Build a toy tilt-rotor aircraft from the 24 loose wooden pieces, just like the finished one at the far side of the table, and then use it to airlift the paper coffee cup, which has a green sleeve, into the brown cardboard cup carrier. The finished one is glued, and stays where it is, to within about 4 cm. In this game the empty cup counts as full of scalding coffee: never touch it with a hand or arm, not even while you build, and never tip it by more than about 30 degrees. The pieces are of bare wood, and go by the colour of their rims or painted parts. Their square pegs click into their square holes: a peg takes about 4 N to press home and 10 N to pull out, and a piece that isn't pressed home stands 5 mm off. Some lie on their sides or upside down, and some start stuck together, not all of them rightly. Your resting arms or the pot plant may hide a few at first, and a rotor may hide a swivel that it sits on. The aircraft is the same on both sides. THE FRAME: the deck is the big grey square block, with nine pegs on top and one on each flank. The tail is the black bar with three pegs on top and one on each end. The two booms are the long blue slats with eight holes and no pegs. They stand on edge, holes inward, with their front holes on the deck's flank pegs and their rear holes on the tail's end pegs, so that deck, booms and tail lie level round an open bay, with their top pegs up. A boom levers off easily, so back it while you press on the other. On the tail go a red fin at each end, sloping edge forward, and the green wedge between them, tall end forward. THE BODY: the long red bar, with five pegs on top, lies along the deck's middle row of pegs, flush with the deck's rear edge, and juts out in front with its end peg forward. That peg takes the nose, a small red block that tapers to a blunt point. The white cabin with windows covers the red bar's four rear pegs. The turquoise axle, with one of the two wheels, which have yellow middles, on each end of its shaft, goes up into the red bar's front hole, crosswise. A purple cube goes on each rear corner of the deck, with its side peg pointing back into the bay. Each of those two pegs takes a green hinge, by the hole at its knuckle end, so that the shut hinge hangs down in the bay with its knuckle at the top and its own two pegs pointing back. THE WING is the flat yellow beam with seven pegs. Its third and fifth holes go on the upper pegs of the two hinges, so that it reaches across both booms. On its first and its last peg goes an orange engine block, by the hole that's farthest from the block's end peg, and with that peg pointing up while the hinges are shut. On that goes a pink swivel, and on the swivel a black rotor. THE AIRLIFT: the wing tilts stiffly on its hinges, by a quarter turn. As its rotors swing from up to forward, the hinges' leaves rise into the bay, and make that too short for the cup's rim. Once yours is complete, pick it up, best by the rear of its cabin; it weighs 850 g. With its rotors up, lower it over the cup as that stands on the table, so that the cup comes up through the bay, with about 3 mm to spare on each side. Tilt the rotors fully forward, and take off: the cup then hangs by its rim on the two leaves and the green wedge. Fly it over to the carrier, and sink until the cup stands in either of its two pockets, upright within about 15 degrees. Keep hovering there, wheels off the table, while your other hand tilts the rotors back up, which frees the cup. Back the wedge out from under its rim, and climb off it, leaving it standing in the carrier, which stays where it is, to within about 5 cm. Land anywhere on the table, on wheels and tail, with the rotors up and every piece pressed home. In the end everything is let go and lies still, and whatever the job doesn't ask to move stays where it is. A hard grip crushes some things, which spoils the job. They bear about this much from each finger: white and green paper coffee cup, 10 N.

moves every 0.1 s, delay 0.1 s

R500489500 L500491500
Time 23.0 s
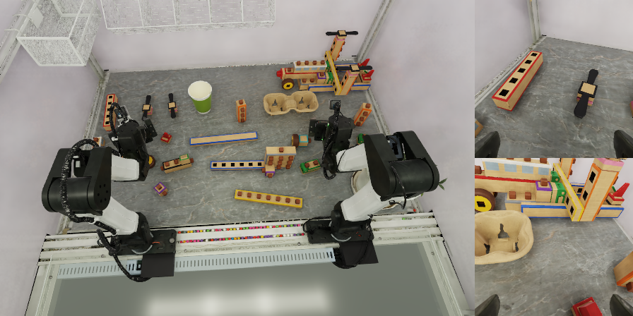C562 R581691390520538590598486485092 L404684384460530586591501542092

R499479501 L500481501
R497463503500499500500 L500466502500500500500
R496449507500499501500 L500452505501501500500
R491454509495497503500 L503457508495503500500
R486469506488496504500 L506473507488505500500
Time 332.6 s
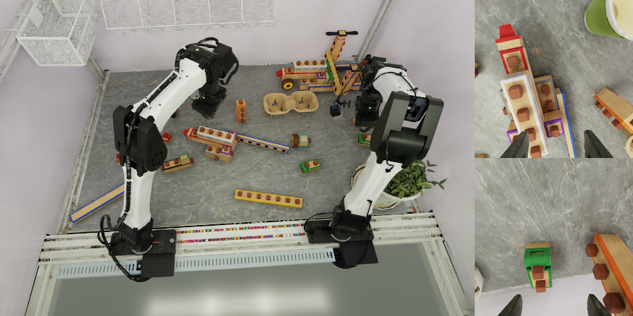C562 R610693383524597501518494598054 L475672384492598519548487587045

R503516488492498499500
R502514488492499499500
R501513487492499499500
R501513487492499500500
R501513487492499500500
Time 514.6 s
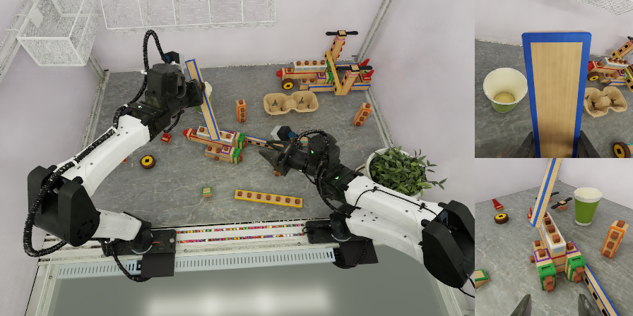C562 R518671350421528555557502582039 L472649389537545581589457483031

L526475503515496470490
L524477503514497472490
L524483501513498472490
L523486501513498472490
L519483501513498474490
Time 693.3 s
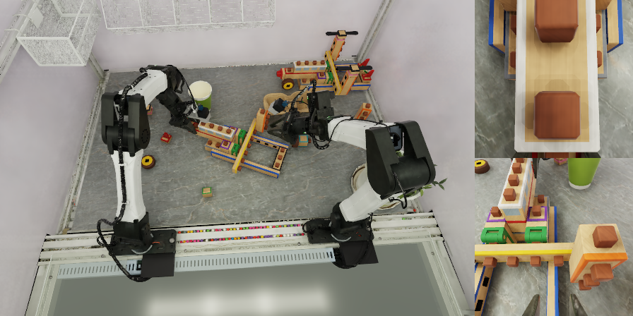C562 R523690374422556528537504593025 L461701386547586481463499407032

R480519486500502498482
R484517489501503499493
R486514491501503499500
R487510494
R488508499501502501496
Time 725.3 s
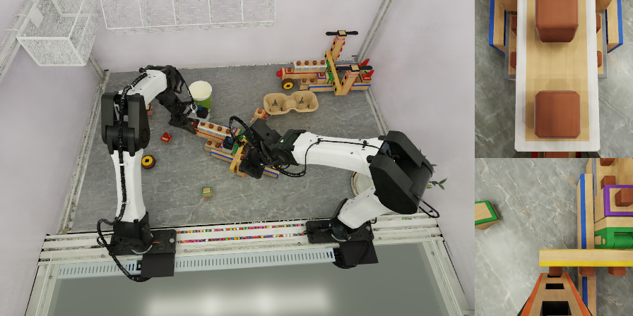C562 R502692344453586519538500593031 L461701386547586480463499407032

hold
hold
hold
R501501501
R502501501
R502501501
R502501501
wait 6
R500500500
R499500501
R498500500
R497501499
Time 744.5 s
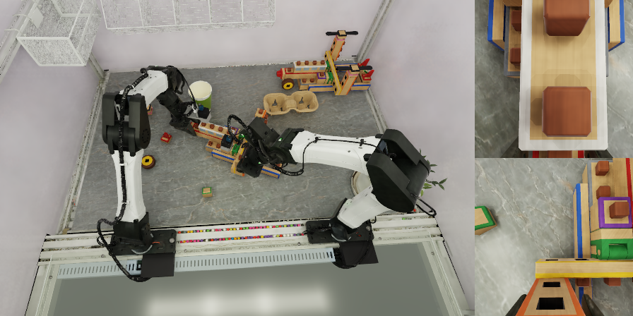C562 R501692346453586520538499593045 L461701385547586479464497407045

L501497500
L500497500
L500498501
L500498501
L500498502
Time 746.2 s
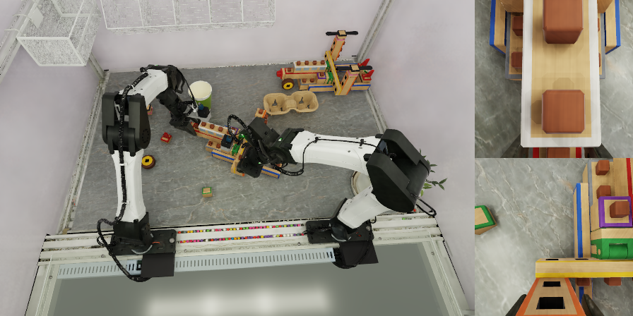C562 R501692345454587519538499593045 L462699386547586479464497407045

R523451489 L485451493497496504500
R525445501502504501500 L473459484494493509500
R525449513502507500500 L464472477491491513500
R527460520500509498500 L459486472488490516500
R530471522499510496500 L458495470487490517510
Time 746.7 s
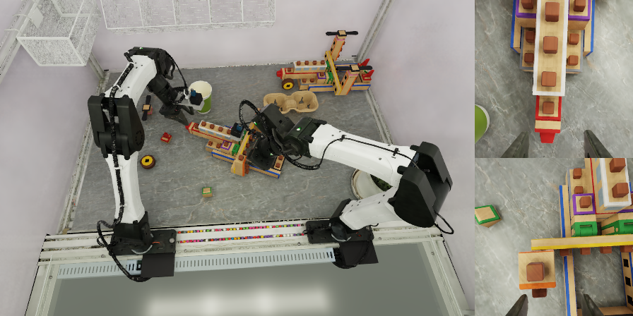C562 R510677348455586524545499589045 L455681383544588482471495404045

R531473523499511496500 L458499468487490518510
R530473525500512496500 L458499468487490518505
R531474526501513496500 L464498472490489518500
R533477526501513495500 L469498476492489518500
R535478526500513494500 L473500476492489518500
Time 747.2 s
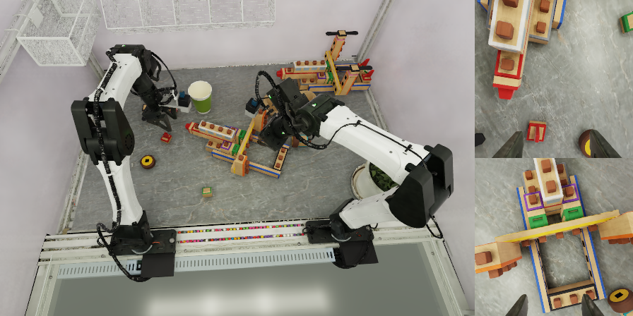C562 R522667360463588531561498579045 L442676374530593479486482403054

R537478525500514494500 L479501477493488518500
R538477523500514494500 L483502476492487518500
R539478520500513494500 L487502476492487518500
R540478518500513494500 L490502477493487518500
R541478516500514494500 L494502476493487517500
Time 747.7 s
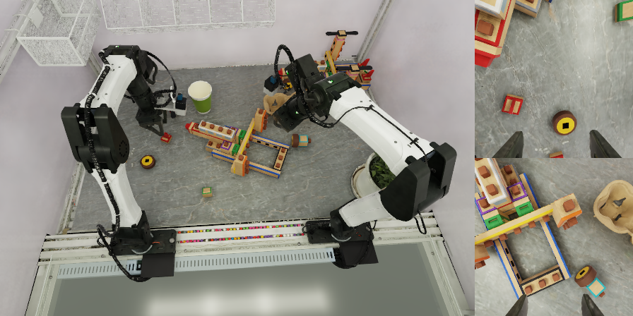C562 R536660371474589537575495566045 L438674367518596479505478403054

R542479514499514494500 L496502475494486517500
R543478512499514494500 L496502476495485517500
R544479510499514495500 L497503476495484518500
R544479507499514495500 L498503478496484518500
R545479504498514495500 L499504477497483519500
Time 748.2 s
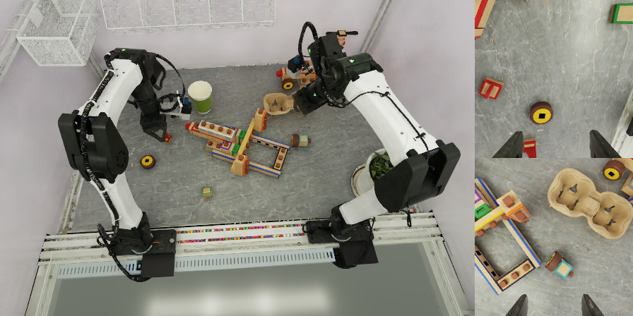C562 R550653377484590540585492551045 L440672361508597479522478405054

R545479503498514495500 L499503476498482519500
R536483500498511495500 L497503479498484517500
R522490497498506496500 L498503481501482517500
R510494495499502497500 L500504481503480518500
R505496496 L503505480506478519500
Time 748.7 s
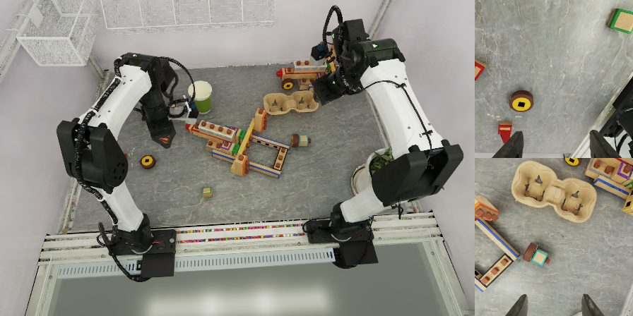C562 R561649379492591540591490541045 L443670353497598480543484411054

R505495498 L505505483509477518500
R505495498 L506506487512475517500
R505495498 L506507492515474516500
R504495499 L508508494517474514500
R503494499 L508508495518474512500
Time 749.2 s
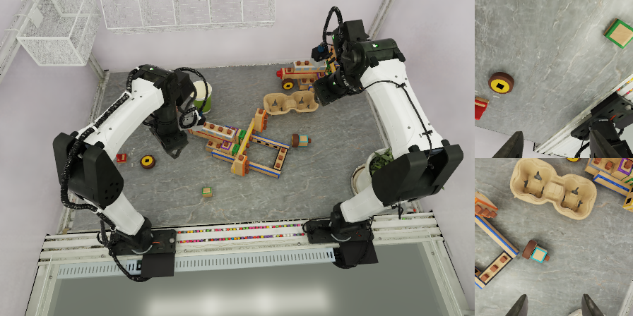C562 R562649379494592539591489540045 L450669344485598490566502425054

R501495500 L508508496520474510500
R501496500 L508508497521474508500
R500498500 L509508497521473506500
R500498500 L509508498522473505500
L509509499522473503500
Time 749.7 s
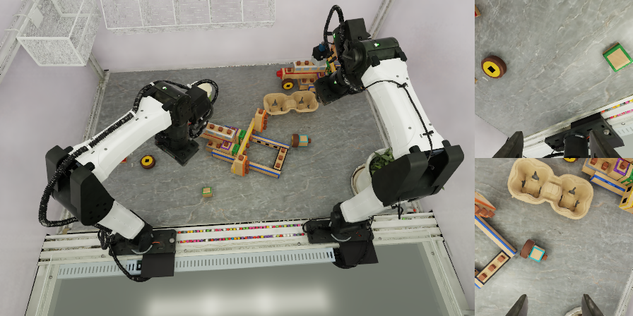C562 R563648379494592540591488540045 L456669338481598504583519448054

L509510498523474501500
L510511499523474499500
L511511499524474498500
L512512500524474496500
L513513500524474494500
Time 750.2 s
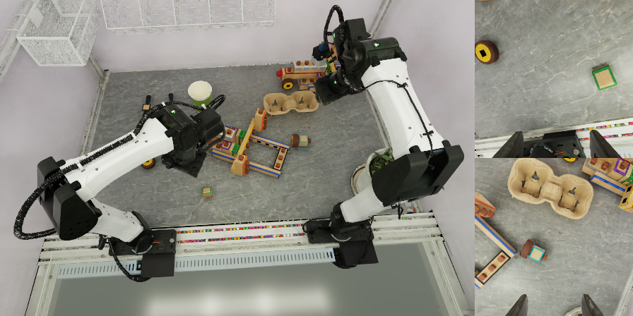C562 R563648379494592540591488540045 L460672332481596518593524473054

L514515499523475491500
L515516498523476489500
L518524496523477487500
L521530494522478486500
L517524500519483489500
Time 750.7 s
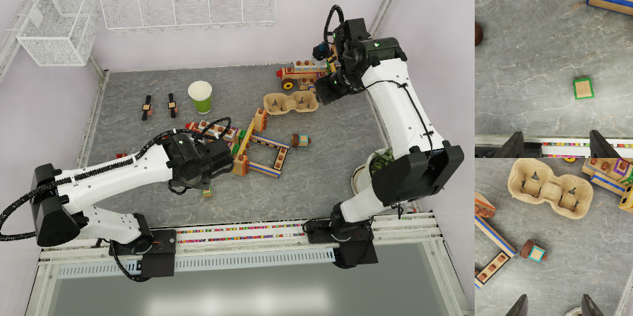C562 R563648379494591540591488540045 L467680324487593534599514500054

L516526503516486490500
L515527504515490491500
L513531502514493493500
L513528501512495494500
L511521505511495495500
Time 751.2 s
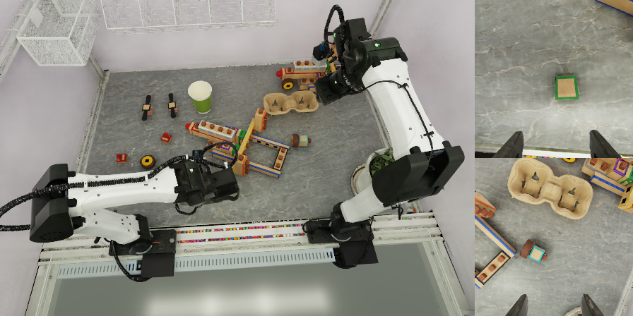C562 R563648379494591540591488540045 L471689320493591541600504509054

L507519510510496497500
L504519512509496499500
L501519513509497501500
L500517513508498502500
L500516513508498502500
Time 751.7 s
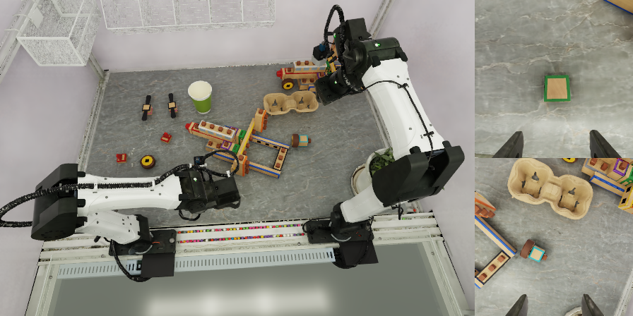C562 R563648379494591540591488540045 L473694320495590543599500511054

L499515512508498502500
L498516512508498502500
L497514512508498502500
L497511511507499503500
L497508511507498503500
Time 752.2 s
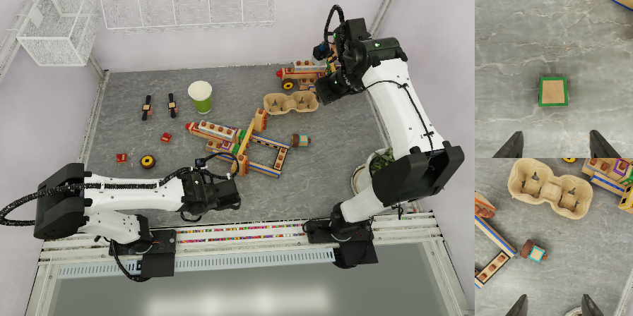C562 R563648379494591540591488540045 L473696321497590544599498511054

L496508511507498504500
L495508511507498504500
L495507511507498504500
L495505509506499503500
L497502507505499502500
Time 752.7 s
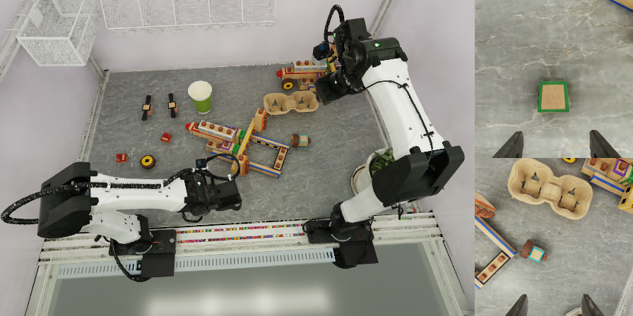C562 R563648379494591540591488540045 L472698323494588547599501511054

L498500505503499501500
L499500503
hold
hold
hold
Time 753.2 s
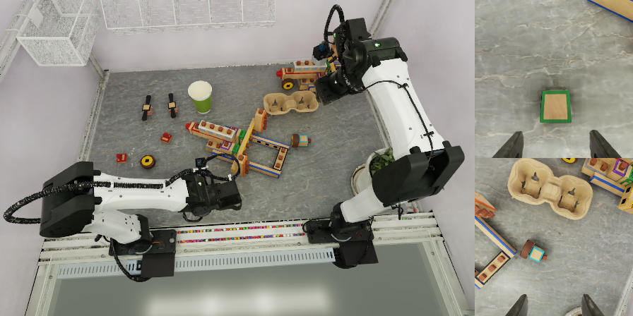C562 R563648379494591540591488540045 L472698324493587549599501512054

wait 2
L499505500498500499500
L499509501497500497500
L499514503497500497500
L502514503497501497500
L506510502498503497500
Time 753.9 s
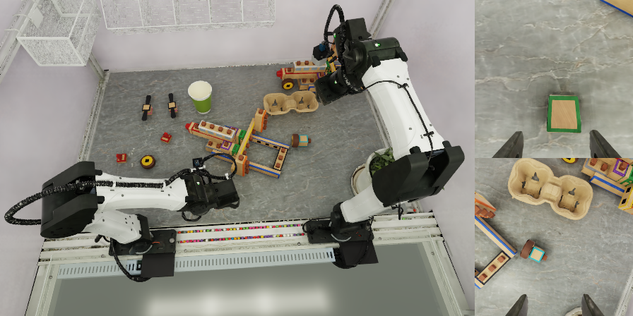C562 R563648379494591540591488540045 L470701325492587549599500516054

L507509502498503498500
L506509501498503499500
L505510502497503499500
L504509501497503499500
L504508501497503499500
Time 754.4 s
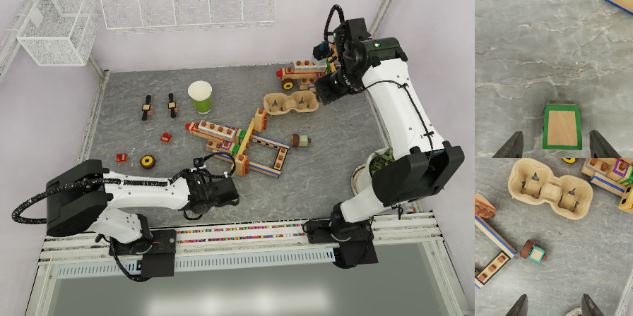C562 R563648379494591540591488540045 L470705328492587549599500516054

L505508500497504499500
L505507499497504499500
L504505498497504499500
L505503497498503499500
L504502496498503499500
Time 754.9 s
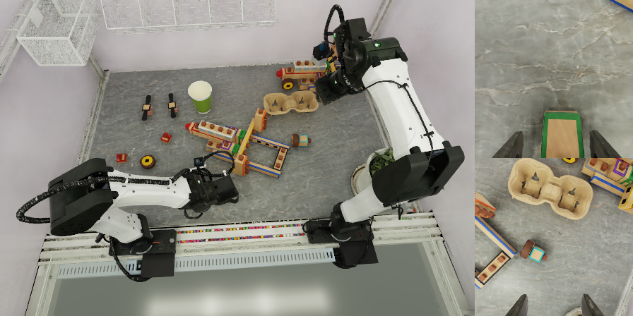C562 R563648379494591540591488540045 L470706328493587549599499515054

L504502496498503499500
L504502496498503499500
L503502496498503499500
L503501497
L502500498
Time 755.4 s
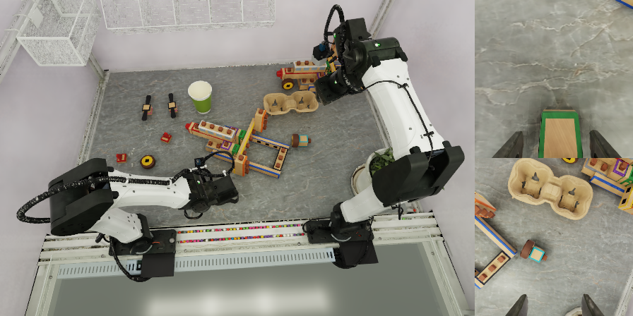C562 R563648379494591540591488540045 L471707328494588548599499514054

hold
hold
hold
L501499501500499499460
L500499501500499499460
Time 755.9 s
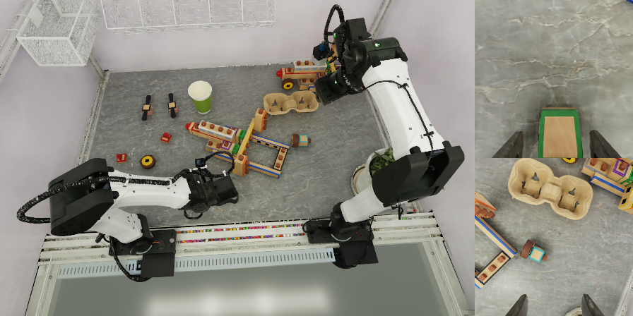C562 R563648379494591540591488540045 L471707328495588547599499513033

L501498501500499499465
L501498501500500500470
L501498500500500500470
L501498500500500500470
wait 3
L501498501
L502499501
hold
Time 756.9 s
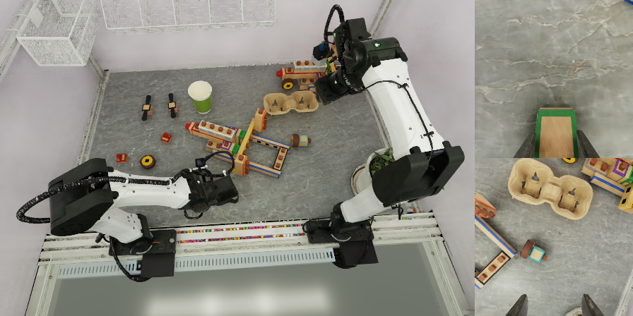C562 R563648379494591540591488540045 L471707328495588547599498513031

hold
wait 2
L502497489
L504493479500501500490
L514481477496507502490
L521469482493511504490
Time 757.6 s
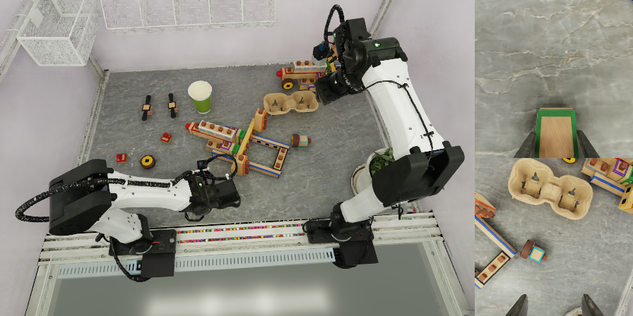C562 R563648379494591540591488540045 L476703323498589546600499507031

L525462493491514506490
L523462497489519509490
L516473499487523512490
L513482499487525514490
L513491499487527513490
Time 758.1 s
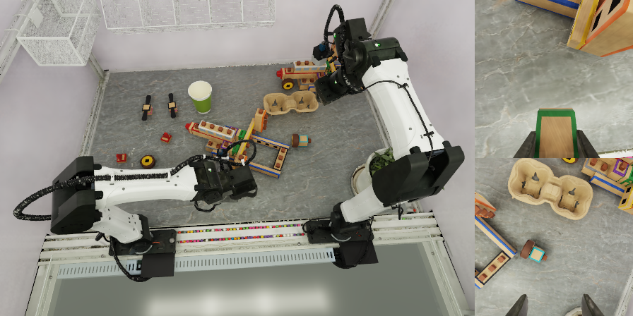C562 R563648379494591540591488540045 L489687324504593535599501485031

L517493499487528510490
L519496501488528508490
L521497503489529506490
L523499504489529504490
L524500505490530503490
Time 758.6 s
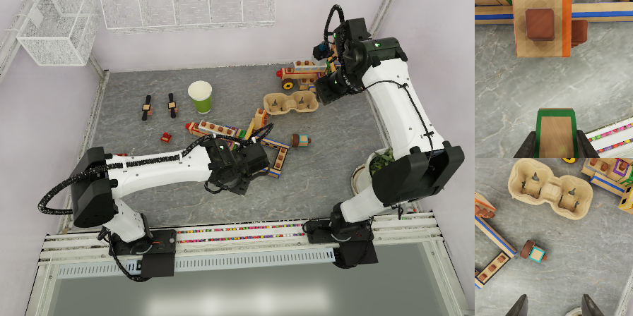C562 R563648379494591540591488540045 L497683327508597522590502457031

L526501506491530501490
L527503507492530499490
L527504508492530498490
L527505510493530497490
L528505511494530496490
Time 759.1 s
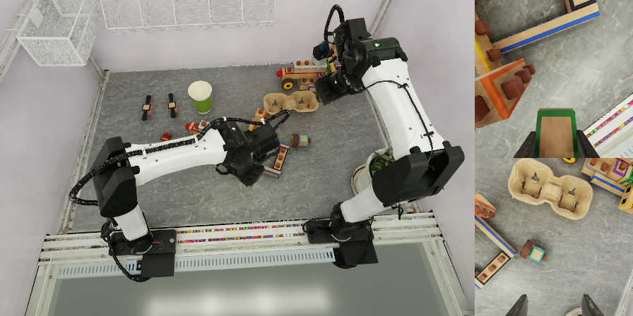C562 R563648379494591540591488540045 L507682331515598510571496430031

L528505512495530494490
L527505513496529493490
L527505514497529492490
L527505515498529491490
L528505515498529490490
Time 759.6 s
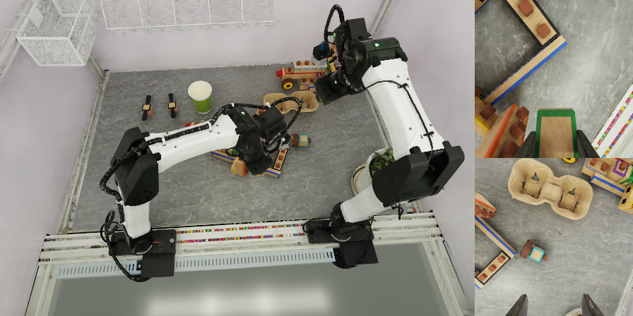C562 R563648379494591540591488540045 L518683339525597499541488410031

L527506516499529489490
L526506517500529488490
L524507517501529487490
L525507518501528486490
L526508519502528484490
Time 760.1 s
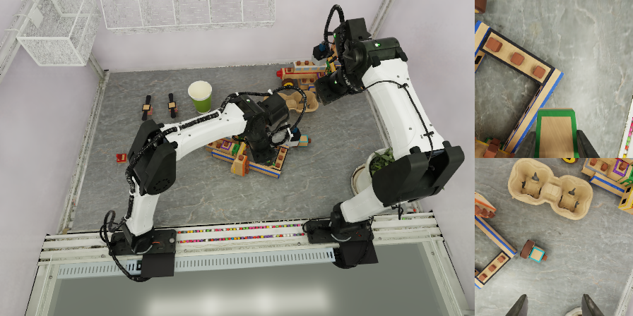C562 R563648379494591540591488540045 L524684346533594491513486402031

L526508520503528483490
L525510520504527482490
L524510521505527481490
L520507515504520484490
L518507513504518485490
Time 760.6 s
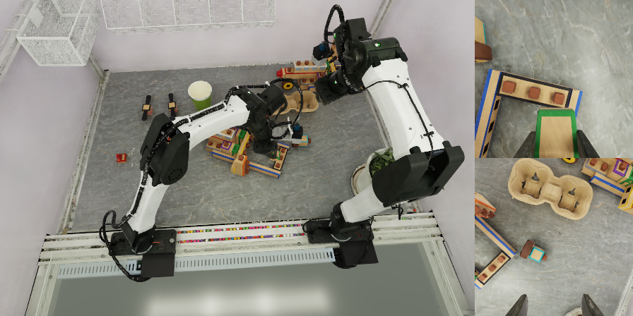C562 R563648379494591540591488540045 L529688354543589484483491402031

L518506511504516486490
L518507512504515486490
L515508512503512487490
L512509509502509490490
L511509506501506492490
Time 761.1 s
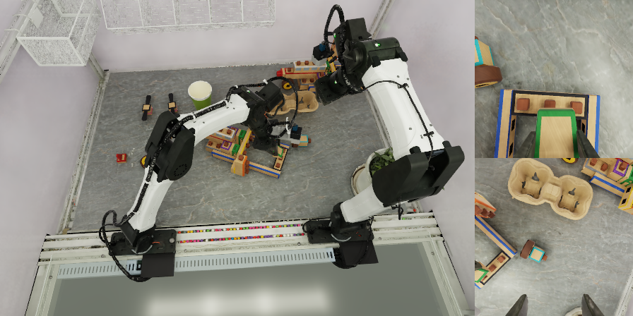C562 R563648379494591540591488540045 L532690357549585482468498405031

L510511503500505493490
L509513502499504494490
L508515502499503494490
L506514501498502496490
L505513500498502496490
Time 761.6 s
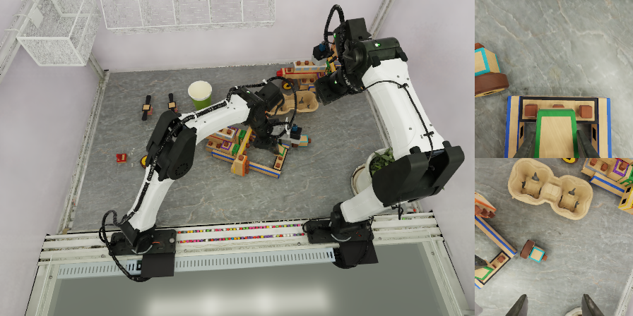C562 R563648379494591540591488540045 L533692358551584482465501406031

L504511500497502497490
L504510500497502497490
L504511499497501497490
L504509500497501497490
L503507500498501497490
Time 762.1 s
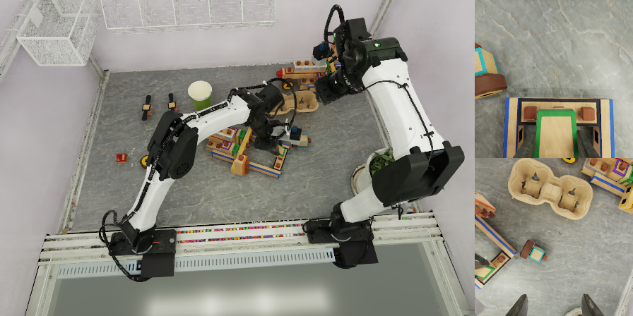C562 R563648379494591540591488540045 L534693358552584481465501406031

L502505500
L501504499
hold
hold
hold
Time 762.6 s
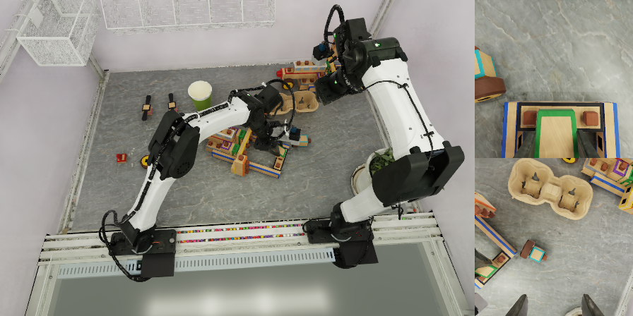C562 R563648379494591540591488540045 L534694359553582480464500407031

hold
L501500496500500503490
L502500494501501505490
L502499494501501505490
L502497496502500507490
L502496495503500508490
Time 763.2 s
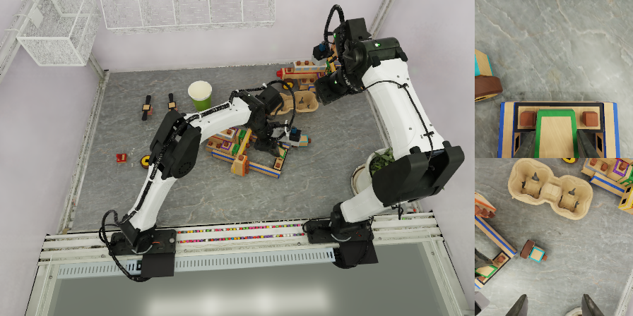C562 R563648379494591540591488540045 L535695358551583479464498407031

L502498496503500507490
L500502497503500506490
L498503498502499505490
L498502500502499504490
L499500500502499503490
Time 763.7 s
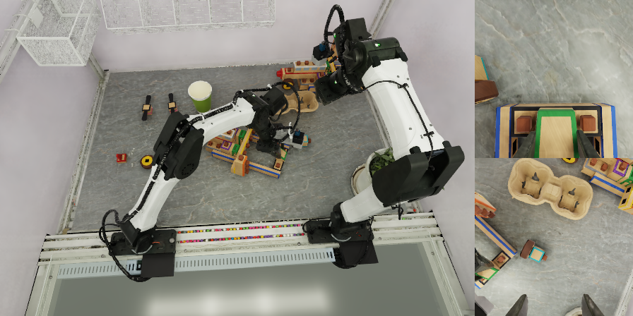C562 R563648379494591540591488540045 L535696357548585479463498407031

L499500499502499503490
L499500499502499503490
L499500499502499503490
hold
hold
L499498500
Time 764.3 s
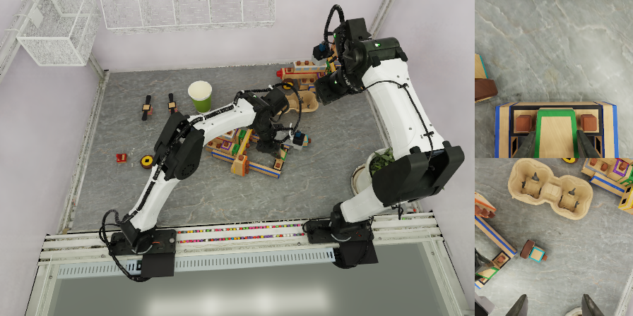C562 R563648379494591540591488540045 L535696357546587481463499407031

L499497500
L500497500
L500497500
L500497500
L500498500
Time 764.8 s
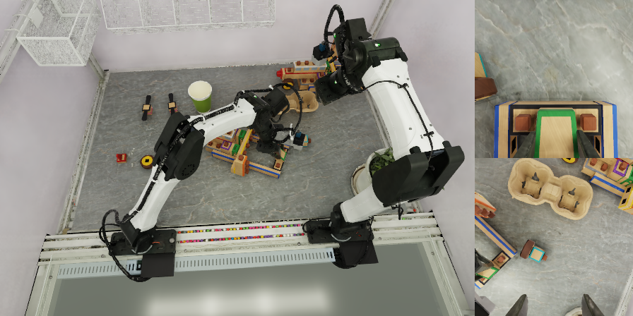C562 R563648379494591540591488540045 L535696357546587481464499407031

L500498500
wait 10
L500500500
hold
L501501500
L501502500
L501502500
L501503500499500500490
L501504500
L501504500
L501505500
L501505500
L501506500
L501505500
L501506500
L501505500
L501505500
L501505500
L501505500
L501505500
L501505500
L501505500
L500503500
hold
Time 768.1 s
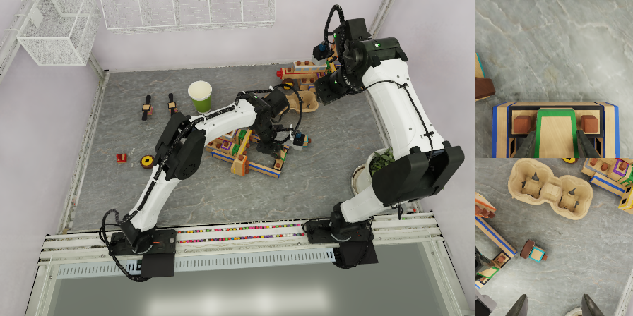C562 R563648379494591540591488540045 L535698357545587481464498407031

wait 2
L500501499
L500503499
L499511499499500501490
L499516499
L498519498499500502490
L497523498498500503490
L496525498499500504490
L495527497498500505490
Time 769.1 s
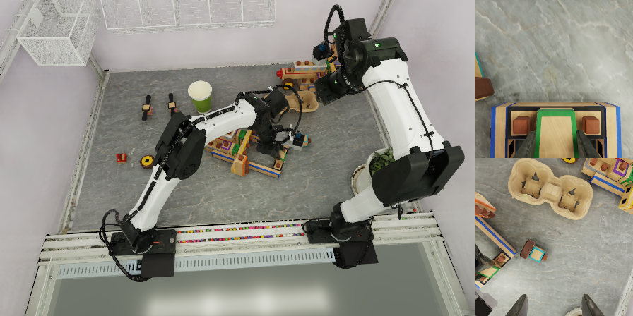C562 R563648379494591540591488540045 L535699357546587480464498407031

L493527497499500506490
L492529497499500507490
L491532497498499507490
L491533497498499508490
L491533496498499508490
L491533496498499508490
L491533496498499508490
L491533497498499508490
L491533496498499508490
L491533496498499508490
L491533497498499508490
L491533497498499508490
L491533496498499508490
L491533496498499508490
L491533497498499508490
L491533496498499508490
L494523497499500505490
L497514498500500503490
L498508500501499502490
L498502503501499500490
L498502502
L498503502
L499503501
L499503501
L499503501
L499503501
L499503501
L499503501
L499503501501500500515
L499503501501499500515
L499503501501499500513
hold
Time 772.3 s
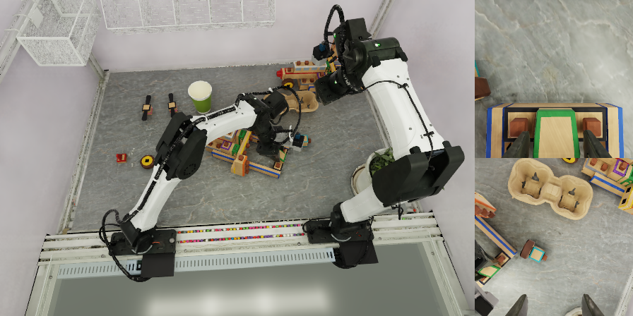C562 R563648379494591540591488540045 L535700357546587480464497407044

L500497502
L499497502
L499497501
L499497501
L499497501
L499497501
L499497501
L499497501
L499497501
L499497501
L499497501
L500497501
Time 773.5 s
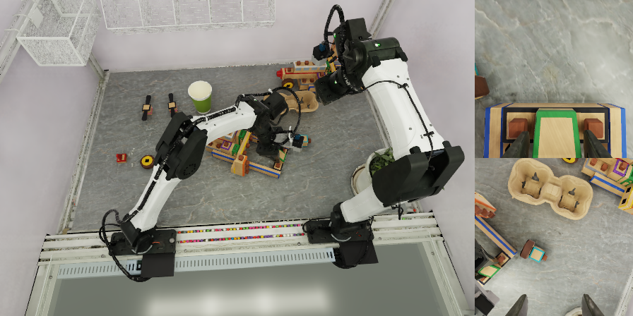C562 R563648379494591540591488540045 L535701357546587481464498407044

L500497500
L500497500
L501497500
L501497500
L501498499
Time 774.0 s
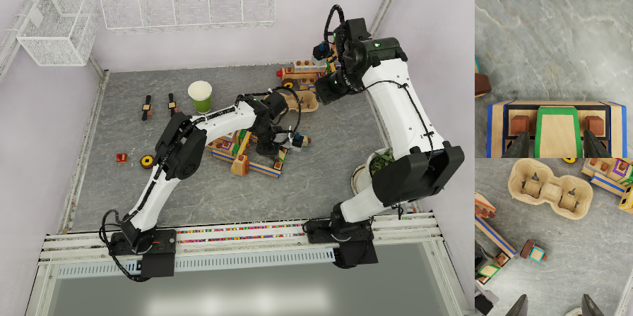C562 R563648379494591540591488540045 L534700357545587482465499406044

L501498499
L501498499
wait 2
L501498499
L501498499
L501499499
L501498500
L501498500
L501498500
L502498500
L502498500
L502499500
hold
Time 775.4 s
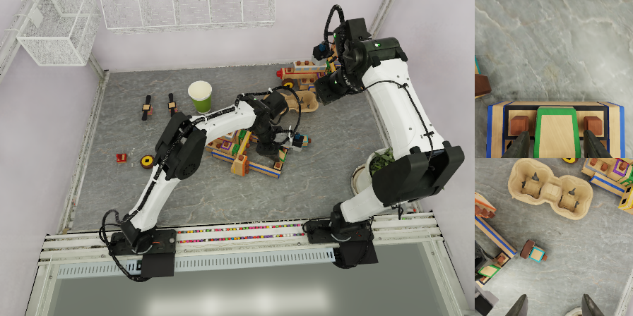C562 R563648379494591540591488540045 L535700357546587481465498407044

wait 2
L495492503
L489484505
L481468509500499501500
L473455515501498501500
L466459522501493502500
L461471524499490504500
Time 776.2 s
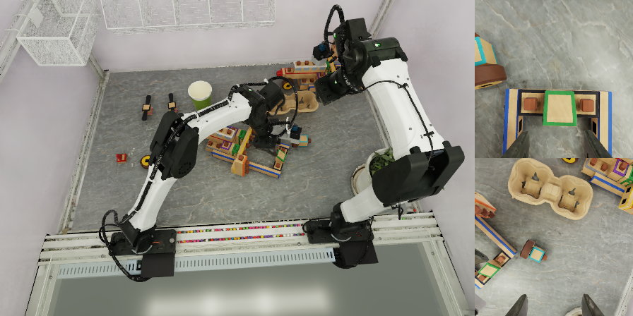C562 R563648379494591540591488540045 L528685362548586485470500405044

L459485522498488506500
L459496523497485507510
L458499523497483508510
L459501521497483508505
L456504521497482509500
